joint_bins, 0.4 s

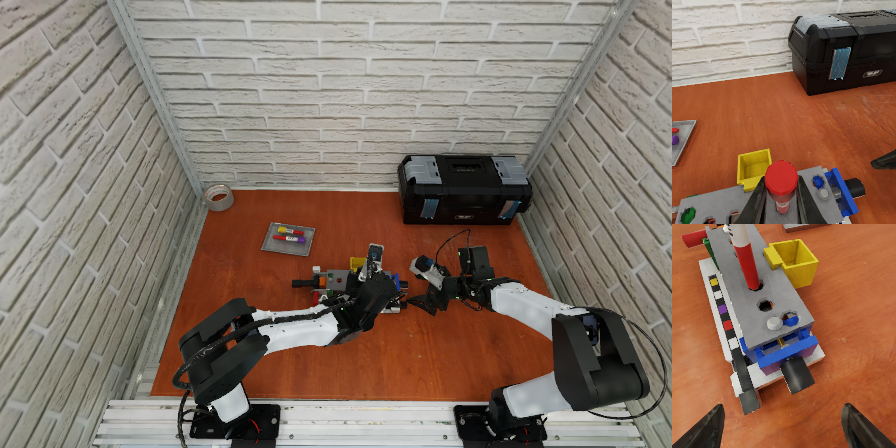R joints 10 85 40 -10 -39 -42, 308 -143 81, 32 70 -64, 91 -42 -1, 80. L joints -59 95 53 14 -42 -19, 323 -16 167, 91 -22 -36, -24 -97 -1, 20. Camera -118 80 895, 62 0 -78, 0 -100 1

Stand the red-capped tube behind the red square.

128 128 128 128 128 128 218 129 129 127 129 129 127 0
